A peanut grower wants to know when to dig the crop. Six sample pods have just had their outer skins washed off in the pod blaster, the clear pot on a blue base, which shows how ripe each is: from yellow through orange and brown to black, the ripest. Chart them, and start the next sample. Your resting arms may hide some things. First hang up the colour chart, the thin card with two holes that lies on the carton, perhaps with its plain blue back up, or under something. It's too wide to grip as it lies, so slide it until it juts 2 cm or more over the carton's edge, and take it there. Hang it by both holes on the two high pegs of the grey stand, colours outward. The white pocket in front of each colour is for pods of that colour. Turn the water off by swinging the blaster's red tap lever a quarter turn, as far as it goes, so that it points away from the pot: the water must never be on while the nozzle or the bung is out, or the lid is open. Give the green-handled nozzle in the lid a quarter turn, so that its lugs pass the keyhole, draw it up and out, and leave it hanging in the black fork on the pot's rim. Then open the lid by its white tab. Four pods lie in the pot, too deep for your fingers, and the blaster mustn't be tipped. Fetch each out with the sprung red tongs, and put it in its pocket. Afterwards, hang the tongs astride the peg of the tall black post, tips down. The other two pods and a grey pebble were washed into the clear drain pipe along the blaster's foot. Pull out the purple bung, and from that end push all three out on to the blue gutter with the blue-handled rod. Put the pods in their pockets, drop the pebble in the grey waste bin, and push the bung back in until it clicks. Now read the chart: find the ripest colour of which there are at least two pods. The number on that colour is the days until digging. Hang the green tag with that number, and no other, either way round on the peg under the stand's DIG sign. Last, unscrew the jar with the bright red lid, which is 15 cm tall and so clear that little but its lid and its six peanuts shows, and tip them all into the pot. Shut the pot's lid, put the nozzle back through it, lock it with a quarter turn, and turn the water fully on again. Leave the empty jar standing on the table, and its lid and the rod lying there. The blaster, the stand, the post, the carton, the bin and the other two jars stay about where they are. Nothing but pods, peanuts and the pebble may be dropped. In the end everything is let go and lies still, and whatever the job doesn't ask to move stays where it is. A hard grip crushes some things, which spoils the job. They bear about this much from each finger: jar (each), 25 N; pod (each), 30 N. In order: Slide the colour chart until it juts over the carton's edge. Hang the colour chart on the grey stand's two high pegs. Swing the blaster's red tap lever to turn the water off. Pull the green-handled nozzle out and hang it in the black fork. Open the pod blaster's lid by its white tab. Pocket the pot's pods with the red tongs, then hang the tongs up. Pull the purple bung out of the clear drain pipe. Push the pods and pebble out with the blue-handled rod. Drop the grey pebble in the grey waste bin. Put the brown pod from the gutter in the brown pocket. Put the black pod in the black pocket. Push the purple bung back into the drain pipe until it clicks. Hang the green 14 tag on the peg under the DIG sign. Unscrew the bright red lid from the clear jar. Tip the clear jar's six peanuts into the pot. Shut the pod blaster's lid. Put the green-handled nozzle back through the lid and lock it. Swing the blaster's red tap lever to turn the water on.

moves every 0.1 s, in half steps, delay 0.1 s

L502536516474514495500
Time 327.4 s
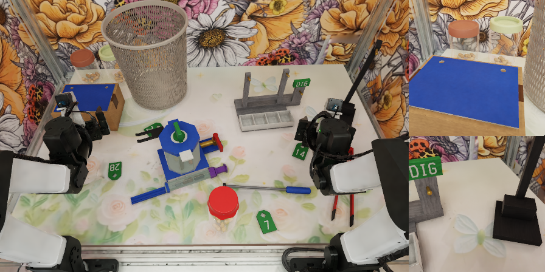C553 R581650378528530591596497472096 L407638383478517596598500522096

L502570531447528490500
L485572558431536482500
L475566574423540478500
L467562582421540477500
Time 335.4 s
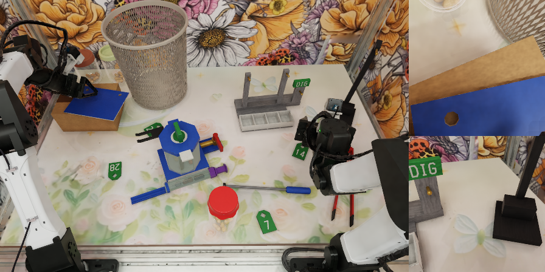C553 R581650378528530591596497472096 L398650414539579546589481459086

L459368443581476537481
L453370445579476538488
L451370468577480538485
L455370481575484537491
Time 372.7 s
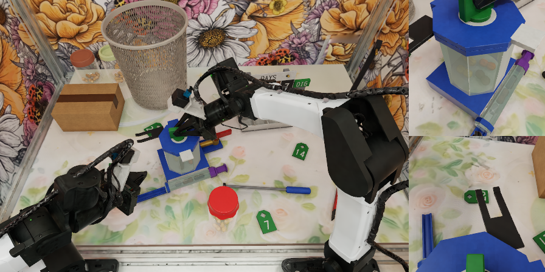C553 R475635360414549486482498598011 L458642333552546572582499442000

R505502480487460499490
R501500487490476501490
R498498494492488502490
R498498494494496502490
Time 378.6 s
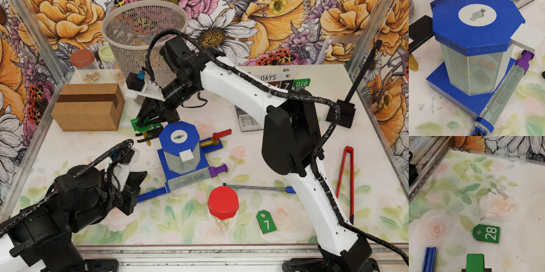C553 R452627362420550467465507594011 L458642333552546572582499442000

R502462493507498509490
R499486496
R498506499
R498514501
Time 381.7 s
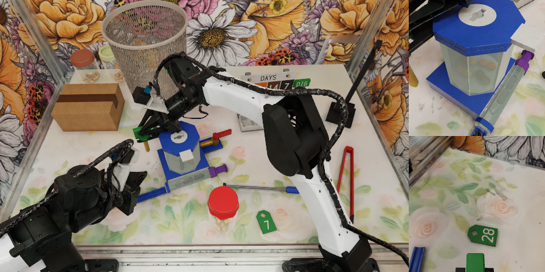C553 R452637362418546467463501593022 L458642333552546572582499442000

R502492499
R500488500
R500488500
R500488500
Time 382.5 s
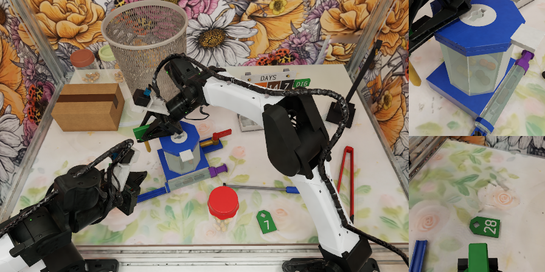C553 R453638362419549468465503594030 L458642333552546572582499442000

R532456503495500497500
R554440520494512493500
R567434533493524490500
R597450543486548479500
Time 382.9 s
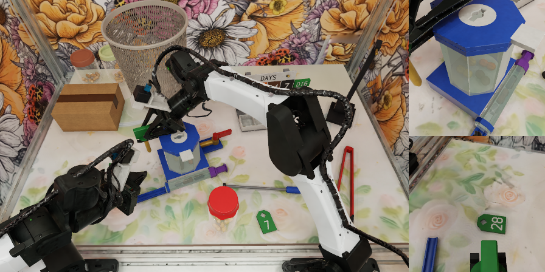C553 R456634361421552467467508594030 L458642333552546572582499442000

R616472542479566469500
R631500530470574459500
R632514527467576457500
R639524521465576458500
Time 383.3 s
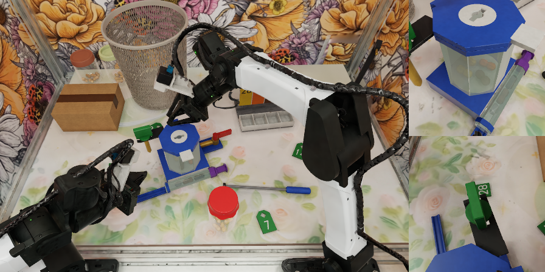C553 R475627365423562486497519598030 L458642333552546572582499442000

R649532514463576456500
R659534505464576460507 L496486509507494494500
R665534497464574462507 L495472520511488488500
R671538487465570464509 L521462529520480476500
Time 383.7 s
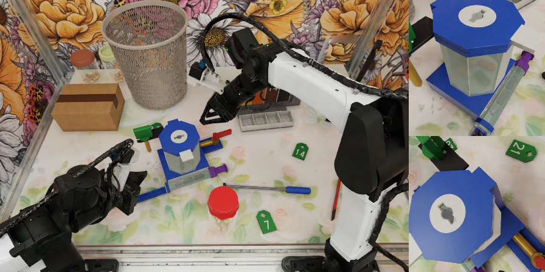C553 R498630366435576501538531587035 L458641333552545573582499442000

R672538483465568466506 L543458536528472465500
R671542479466566468509 L576486526525474464500
R672544474466566468506 L589502521523474464500
R671544473466566468508 L583516522518480474500
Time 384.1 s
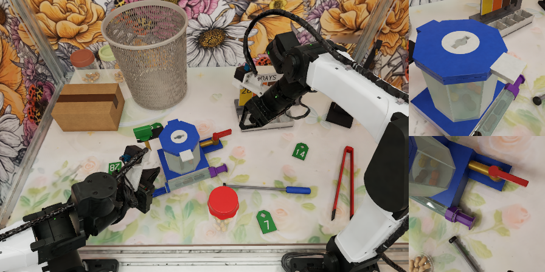C553 R526633363451587509571534562046 L468642334553535577583497445000

R669544473468566467505 L575518524514486482500
R667548467468566467505 L551504542509490489500
R664552462468566467500 L541488551508494492500
R661556452467566470500 L533474559506494492500
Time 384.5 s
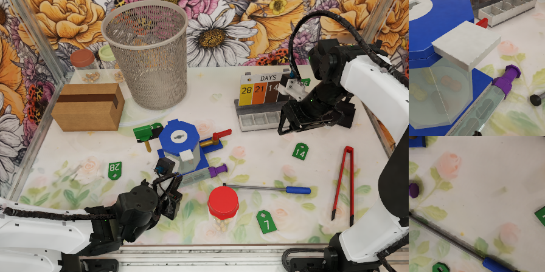C553 R552638360469595510592527529054 L479653336549537579585500447000

R658560447467568470500 L525478559505492495500
R646560444467564472500 L515490537
R634558444470558473500 L507494519
R614554449473550478500 L502496508
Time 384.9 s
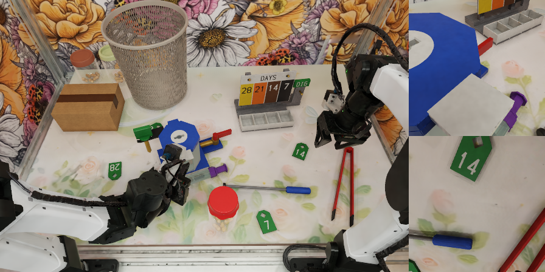C553 R577645352485599502599515491055 L483650344547534581587498450000

R601552453474544482500 L500496508
R577550464478534488500 L500496508
R560548471479528493500 L500496508
R536540480484518496500 L502496506
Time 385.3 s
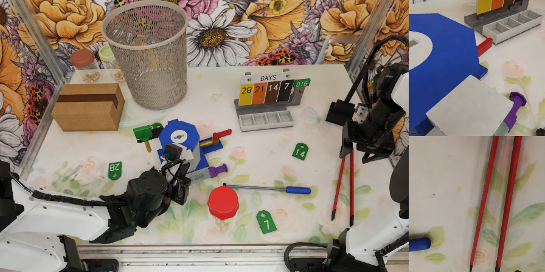C553 R591649345494600495595505469055 L483650344547534581587499450000

R520530488489510499500 L501498504
R509526493492504500500
R507524496494504502500
R505524496494504502500
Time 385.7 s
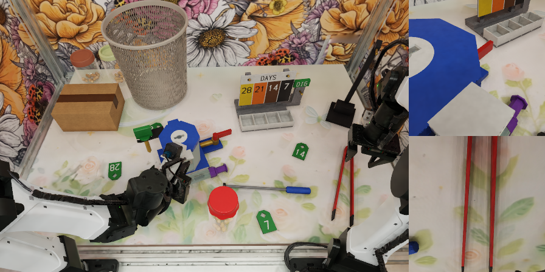C553 R594651344495600493593502464055 L483650344547533582587499450000

R505524496494502502500
R505522496494502502500
R503514497
R504506499
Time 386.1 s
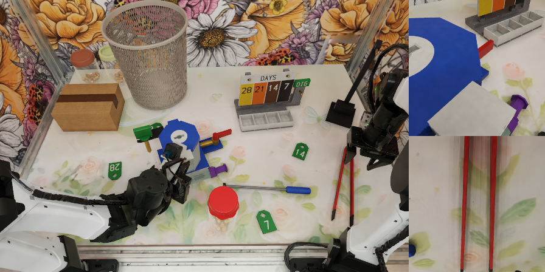C553 R595654343494599490593502463055 L483650345547533582587499450000

hold
hold
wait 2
R506526515506500498500 L495498497496502507500
R513552530510500497500 L492494494493502512500
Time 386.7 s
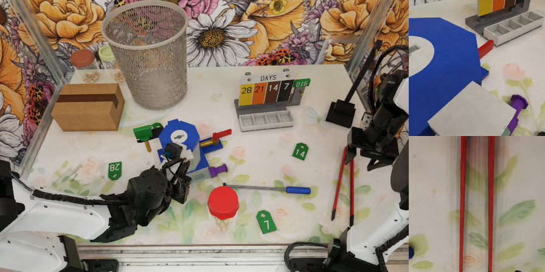C553 R595654343494599490593502463055 L483650345547534582587499450000

R515576531510502497500 L492476494491502513500
R514584529508502498500 L492464494493500510500
R511578524508502498500 L489460497491500511500
R510570522506500498500 L485458500489498512500
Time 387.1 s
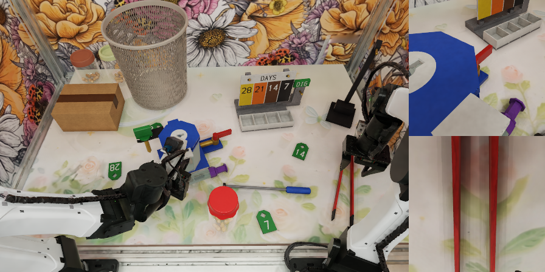C553 R596666345494599490593502462055 L483644344547536581586500450000

R506558515 L483448507489496512500
R503550510502500499500 L483438513488496510500
R499530502 L482432524488496510500
R499514502501500502500 L481430528486498508500
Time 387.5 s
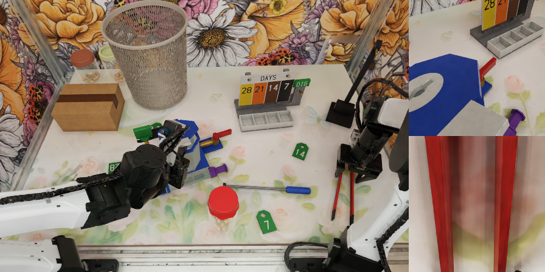C553 R596675345494599490592502462055 L482633347544539581587501452000

R499504502 L479432537488498508500
R499504502 L478436541488500508500
R499504502 L477444550489500505500
R499504502 L479454558488500508500
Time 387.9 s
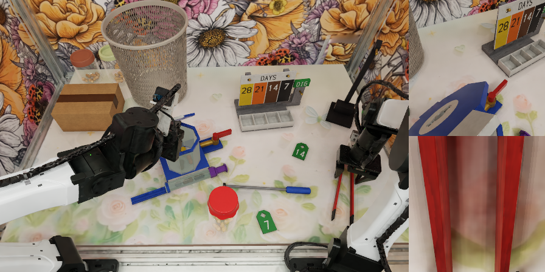C553 R596676345494599490592502462055 L479619356541542581590499456000

R499504502501500502473 L477470565488500508500
R501504502500500500473 L476478569488500508500
R496504501501500502485 L475488565489498505500
R492504502 L478494560491498505500
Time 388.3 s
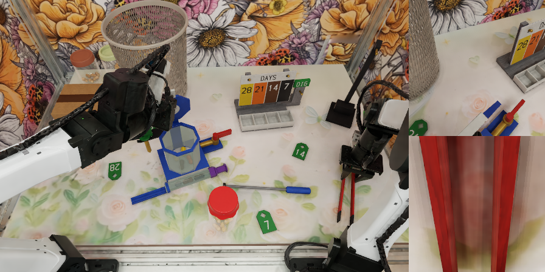C553 R598676344496599490592500461030 L475612369537545581591498460000

R492504502 L483500549493498504500
R492504502 L482504540495498504500
R492504502 L487506520495500504500
R494504502 L491508505495500504500
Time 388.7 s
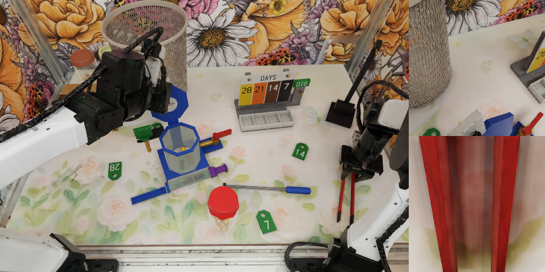C553 R598676344496599490592500461030 L471612378534548581593498463000

R491502496497500505500 L487490475495496497500
R489502491495500505500 L480474452496492493500
R487474483491500507500 L476492422492478473510
R483448478490500509500 L472514400491464455510
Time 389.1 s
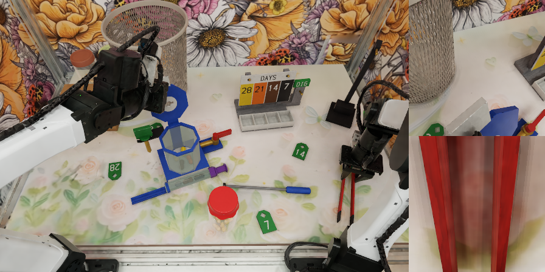C553 R598676344496599490592500461030 L469611377532549581594497465002

R475416486496498507500 L476570384484456444517
R476388503507494502500 L475602391479452441511
R448368523531484493500 L475612395477448442517
R416360532549474488500 L473604397481448441512
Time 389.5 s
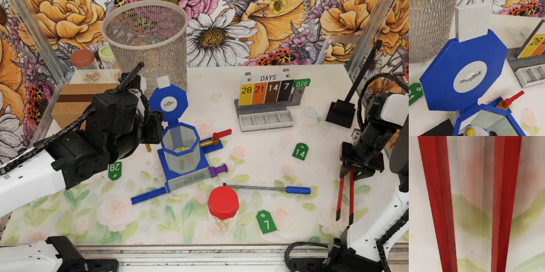C553 R594669344490599489592505462030 L467621358530549582595474481022

R383364527559466488500 L475592405484450444515
R372376517560466491500 L473586412485454448509
R374386517559466494500 L473576427488458456511
R375386523561468495500 L475570434490464463507
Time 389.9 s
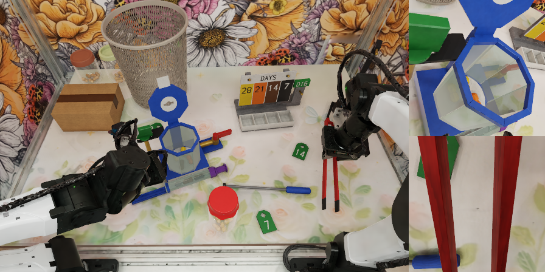C553 R575650349493598517598509485030 L466637341529551581587451500041

R375382529566466500500 L481558447492474477508
R373378530569466503500 L484552452492486488505
R376372533573466508500 L480536472496488495500
R373366536576466512500 L475528486499490502500
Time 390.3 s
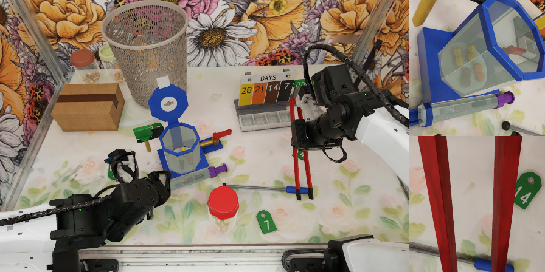C553 R551636351482589541598513513030 L467645332530551580580440508050

R372358538577466516500 L474520497499490504500
R369350537580464519500 L477516498500492506500
R367340536580464527500 L478518496500494508500
R364326532582462533500 L478516496501496510500
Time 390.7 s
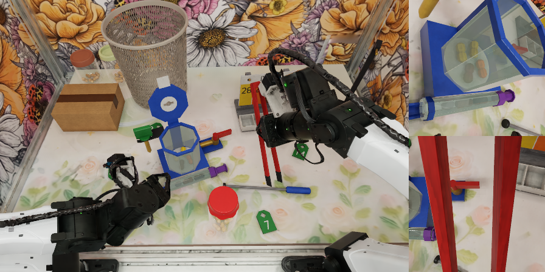C553 R528623353462573557590514542030 L467646331529551581578438511050

R363318528581460537500 L481516497501496510500
R361314523580456542500 L485512498500498506500
R369320520573458544500 L491504498
R375324514569460545500
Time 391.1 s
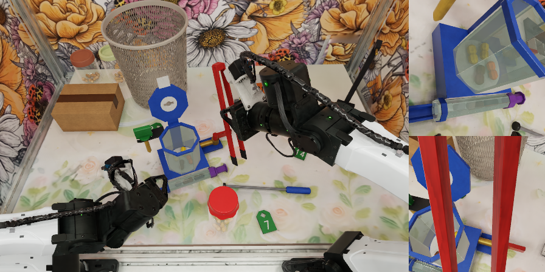C553 R506610356440550562575511565030 L464648331526552581580441512050

R394334509561466541500
R408344505555470539500
R433368504544478531500
R450386506536486525500
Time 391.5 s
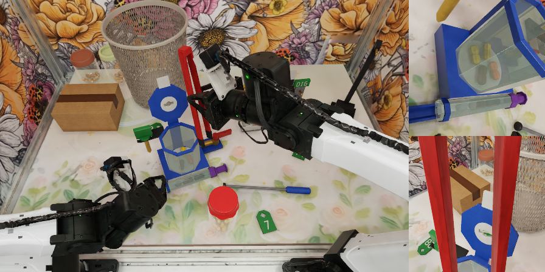C553 R488600359423531556560507580030 L464648331526552581580441512050

R473402501529492521500
R487410497524498518500
R497412497523500516500
R501416496521502515500
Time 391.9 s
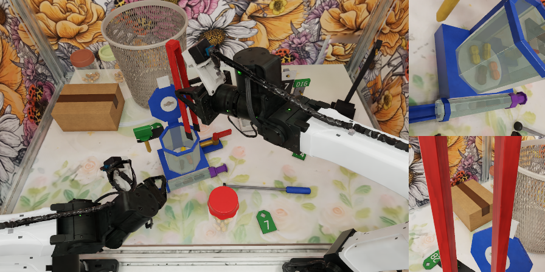C553 R483597360419525552555505583030 L464648331526552581580441512050

R501418498521502515500
R503418497521504515500
R503426497518504514500
R507446496513504509500
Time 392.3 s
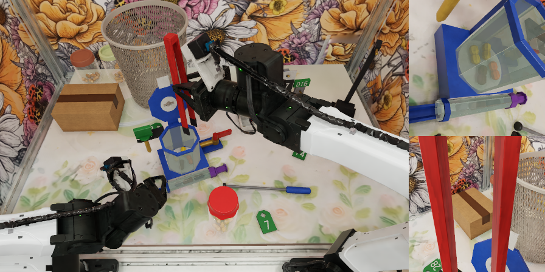C553 R482592359417520552554503584030 L464648331526552581580441512050

R510468497508504506500
R509484502
R505498503
R503508503
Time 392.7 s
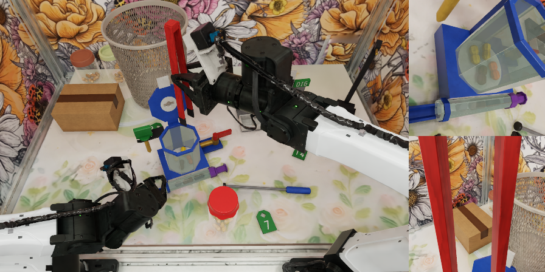C553 R483585359417514554555501584030 L464648331526552581580441512050

R501510502
R501510502
R500510500
R500510500
R500508500
R500508500
R500508500
R500508500
R512508521498532501500
R527510542497566503500
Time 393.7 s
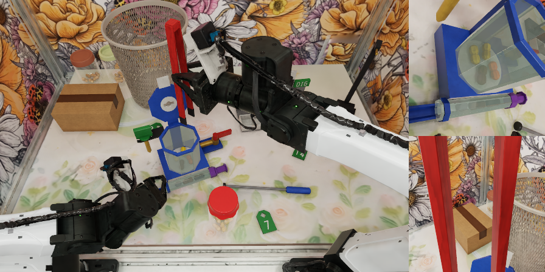C553 R483585359418514556556501583030 L464648331526552581580441512050

R522514542497588505500
R521516538496598507500
R500522531497594511500
R488516524500588516500
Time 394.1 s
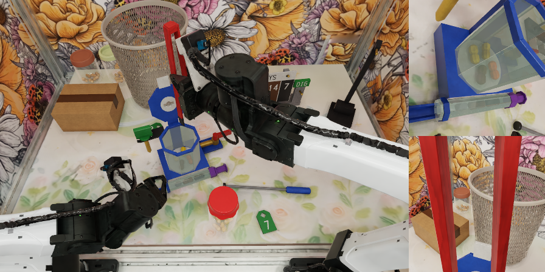C553 R482588360440515579580500560030 L464648331526552581580441512050

R482536516505560519500
R482560509507536523500
R494592508505518517500
R495616505503510512500
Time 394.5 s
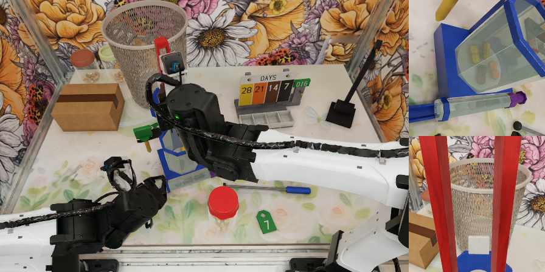C553 R477597361462512592592503538030 L464648331526552581580441512050

R493620496502504508500
R493610490500504506500
R493590483499502504500
R493578483498500501500
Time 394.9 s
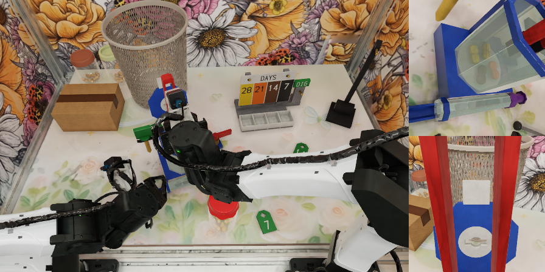C553 R477618360464515592593501536030 L464648331526552581580441512050

R497550488
R498530494
R499512498
R500510500
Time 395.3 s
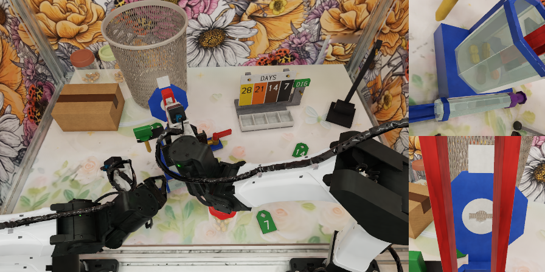C553 R477624358463515592593500537030 L464648331526552581580441512050

R500512500
R500514500
R499514498
R499510498
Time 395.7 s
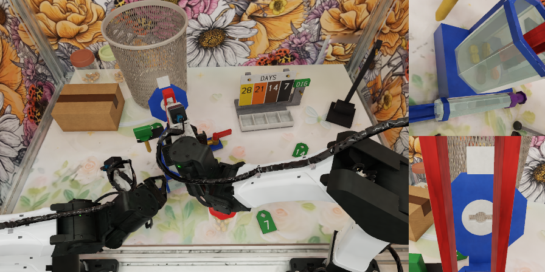C553 R477625358464514592593502536030 L464648331526552581580441512050

hold
hold
hold
R499506498501502502500
R498512494501502504500
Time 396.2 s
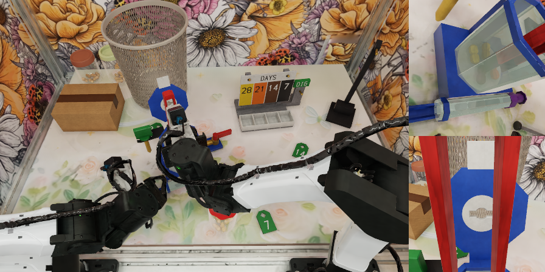C553 R477625358464515592593502536030 L464648331526552581580441512050

R498524492
R498528494
R499530498
R500528500501500502500
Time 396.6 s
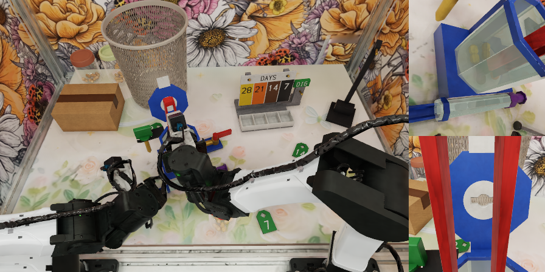C553 R477630357464515592593502536030 L464648331526552581580441512050

R500518500500500500500
R500508500
hold
hold
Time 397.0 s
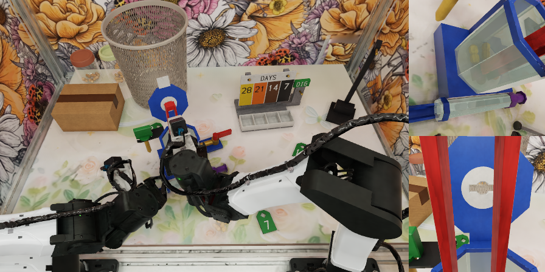C553 R477633357465515592594502535030 L464648331526552581580441512050

hold
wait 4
R500502500499498498493
R500502500499498498493
R499502498499498498495
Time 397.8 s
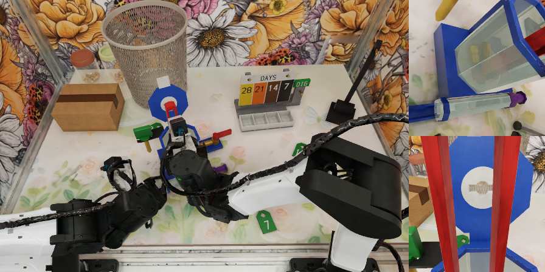C553 R477633357465515592594502535026 L464648331526552581580441512050

hold
hold
hold
R500502500499498498495
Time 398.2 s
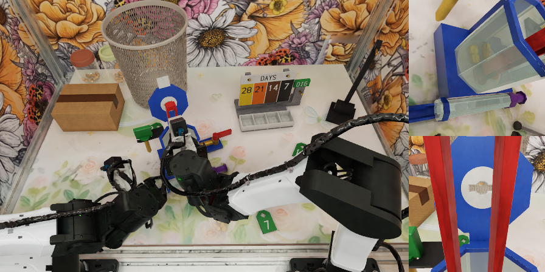C553 R477633357465515592594502535025 L464648331526552581580441512050

R500502500499500498505
hold
hold
hold
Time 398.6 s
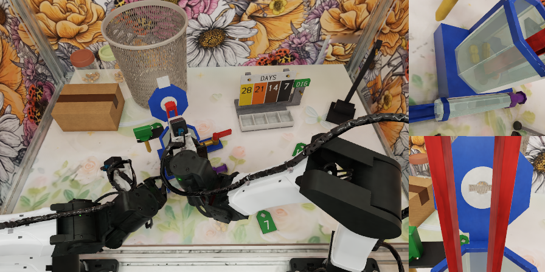C553 R477633357465515592594502535023 L464648331526552581580441512050

R500502500499500498490
hold
R500502500499500498504
hold
hold
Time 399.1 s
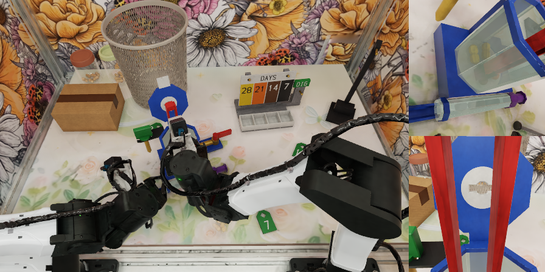C553 R477633357465515592593502535022 L464648331526552581580441512050

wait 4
R502490501496498493500
R505478503494498485500
R508448512494498485500
R508418521495500489500
